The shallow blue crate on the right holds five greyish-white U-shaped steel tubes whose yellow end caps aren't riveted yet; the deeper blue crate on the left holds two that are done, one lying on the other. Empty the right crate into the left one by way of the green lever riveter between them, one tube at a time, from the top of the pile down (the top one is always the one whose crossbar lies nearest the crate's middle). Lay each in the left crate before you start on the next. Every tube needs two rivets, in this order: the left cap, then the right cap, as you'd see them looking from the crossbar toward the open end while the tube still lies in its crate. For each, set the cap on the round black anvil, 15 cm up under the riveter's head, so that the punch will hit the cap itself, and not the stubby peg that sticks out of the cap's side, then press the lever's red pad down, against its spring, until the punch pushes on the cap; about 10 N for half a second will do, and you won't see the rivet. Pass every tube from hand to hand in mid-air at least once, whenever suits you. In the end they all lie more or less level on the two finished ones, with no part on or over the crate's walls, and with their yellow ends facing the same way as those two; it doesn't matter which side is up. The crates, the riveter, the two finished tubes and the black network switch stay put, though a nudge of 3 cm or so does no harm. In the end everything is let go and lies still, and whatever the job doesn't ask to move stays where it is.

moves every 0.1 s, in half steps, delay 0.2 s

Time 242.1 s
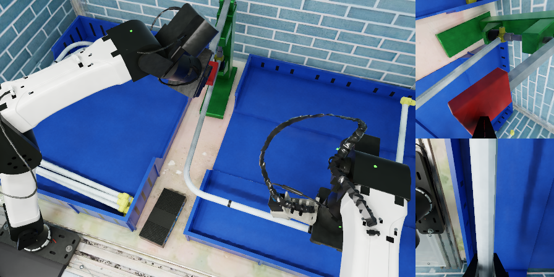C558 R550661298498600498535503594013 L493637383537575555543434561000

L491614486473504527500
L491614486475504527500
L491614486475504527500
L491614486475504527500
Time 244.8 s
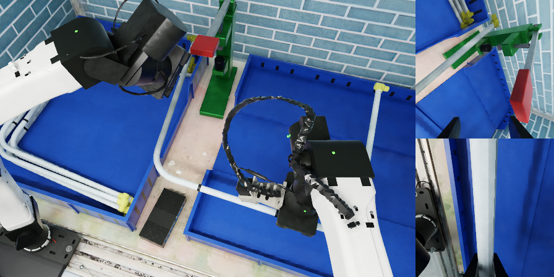C558 R534657305493600503533499594013 L480621374533568566552429547047

R440506515495528491490 L427470481488502510500
R437504520497528490490 L427476481487502511500
R462502514499524490490 L445470484493502504500
R463504516501524489490 L447472485493502504500
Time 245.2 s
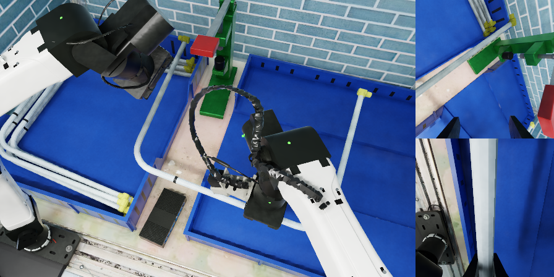C558 R519659308492600500539503592013 L468625372522580557561444556048

R459506517500524487490 L448476487493502504500
R445506524500522485490 L438482490492500507500
R461506523502518485490 L451478492495502504500
R464508524502520487490 L450486488494502506500
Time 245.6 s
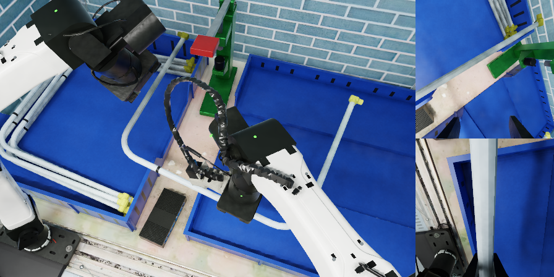C558 R508660310491600499545505589013 L459629371513587548565456562048

R462508525504520486490 L446496488492502509500
R448508529503520484490 L438508488489500512500
R462508525505516484490 L449502491492500509500
R464510526505516484490 L451504490493500511500
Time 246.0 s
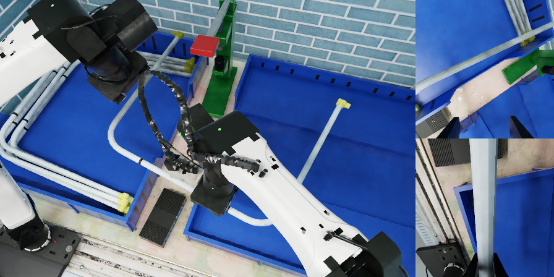C558 R496661314491600499550506586013 L451633371504591540567467567048

R465510528507518483490 L450508488493500511500
R452512534509518482490 L441520487488500516500
R471512528509516481490 L453506490495500510500
R472514530510516480490 L455508489495502510500
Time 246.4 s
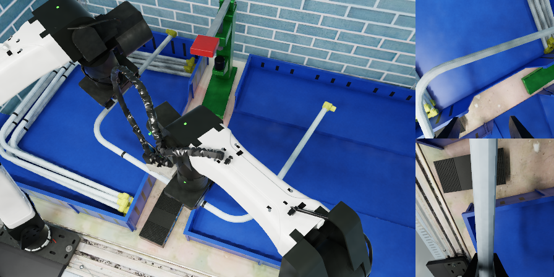C558 R485663317491600499555506584013 L443639370494595531567481571048

R471514534512518479490 L450516488493502513500
R464514539514518477490 L444524488492500515500
R463522541517516474490 L443532486490500516500
R468524544520516471490 L445536486490500516500
